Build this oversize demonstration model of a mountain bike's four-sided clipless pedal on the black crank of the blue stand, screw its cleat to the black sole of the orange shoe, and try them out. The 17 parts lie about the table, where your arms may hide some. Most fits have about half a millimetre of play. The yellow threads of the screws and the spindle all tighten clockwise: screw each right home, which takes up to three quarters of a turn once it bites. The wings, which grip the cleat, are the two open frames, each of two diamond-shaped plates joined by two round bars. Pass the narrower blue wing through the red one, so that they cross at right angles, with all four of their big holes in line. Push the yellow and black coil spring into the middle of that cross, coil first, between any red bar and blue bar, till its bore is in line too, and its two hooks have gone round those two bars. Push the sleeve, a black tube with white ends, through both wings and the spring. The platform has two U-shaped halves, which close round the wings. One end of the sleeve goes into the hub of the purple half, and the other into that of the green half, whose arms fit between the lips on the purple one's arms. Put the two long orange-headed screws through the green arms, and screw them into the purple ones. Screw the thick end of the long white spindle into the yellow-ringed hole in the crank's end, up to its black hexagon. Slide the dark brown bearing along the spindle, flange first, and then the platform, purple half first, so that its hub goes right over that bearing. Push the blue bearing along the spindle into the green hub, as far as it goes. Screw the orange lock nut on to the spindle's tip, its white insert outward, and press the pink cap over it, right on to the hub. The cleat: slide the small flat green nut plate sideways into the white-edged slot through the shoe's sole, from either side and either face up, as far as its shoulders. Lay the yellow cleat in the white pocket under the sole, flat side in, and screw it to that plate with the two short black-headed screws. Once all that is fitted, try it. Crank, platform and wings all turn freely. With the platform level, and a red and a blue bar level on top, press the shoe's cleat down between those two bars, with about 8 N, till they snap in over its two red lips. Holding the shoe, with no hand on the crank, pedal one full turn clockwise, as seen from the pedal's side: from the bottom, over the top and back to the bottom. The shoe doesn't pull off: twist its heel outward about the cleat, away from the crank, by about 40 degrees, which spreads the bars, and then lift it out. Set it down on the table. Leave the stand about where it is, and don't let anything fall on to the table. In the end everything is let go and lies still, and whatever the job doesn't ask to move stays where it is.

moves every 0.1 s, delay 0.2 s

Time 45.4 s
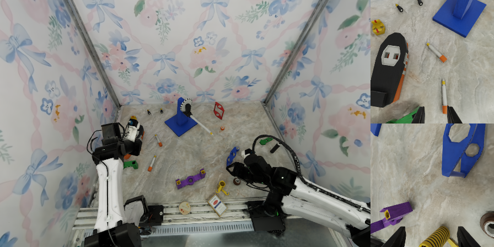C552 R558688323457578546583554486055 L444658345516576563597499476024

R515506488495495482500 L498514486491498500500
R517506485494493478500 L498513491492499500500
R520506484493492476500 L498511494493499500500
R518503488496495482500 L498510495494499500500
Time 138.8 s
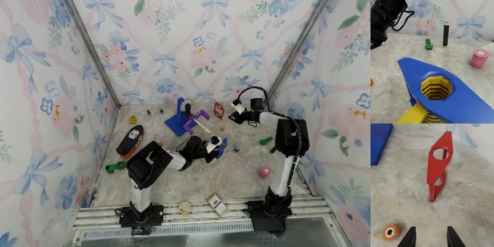C552 R578693419445562556571500570033 L549683350592526528530499405029

R498499499
R498500499
hold
hold
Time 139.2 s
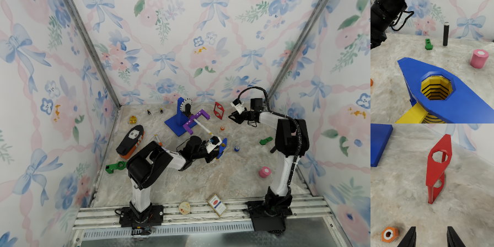C552 R578692420445561557571499570033 L549683350592526528530499405029

hold
hold
hold
R493509507
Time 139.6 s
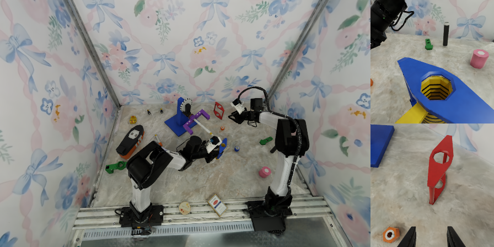C552 R578692420444561556571499571033 L549683350592526529530499405029

R486516514
R487515514
R488515514
R493510515501503499500
R495508518502504498500
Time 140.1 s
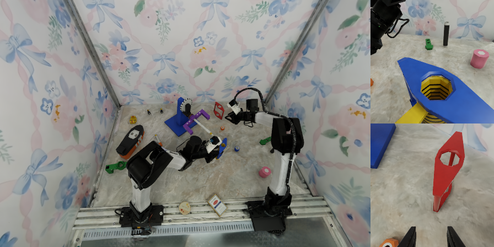C552 R573697422442561554569502572033 L549683350592526529530499405029

R498505514502503498500
R498506511501503498500
R500505511501503498500
R500505511501503498500
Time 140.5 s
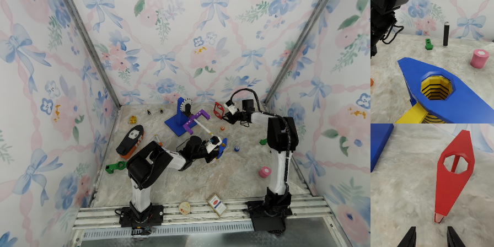C552 R569700425442561554569502572033 L549683350592526529530499405029

R501505509501503498500
R501505508501503498500
R501504508501503498500
R500505509501503498500
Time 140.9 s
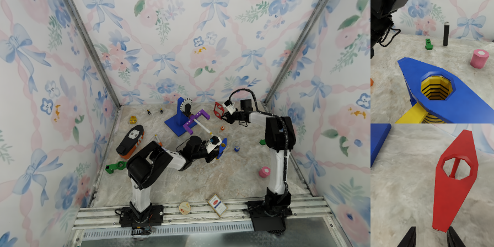C552 R568702427442561554569502572033 L549683350592526529530499405029

R500504509501503498500
R501503507501502498500
R503501505501503498500
R505500504501503498500
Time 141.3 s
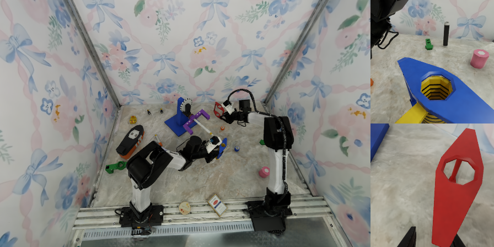C552 R566703429442561554569501572033 L549683350592526529530499405029

R505500504501503498500
R505500503501502498500
R505500503
R504500503
R503500502
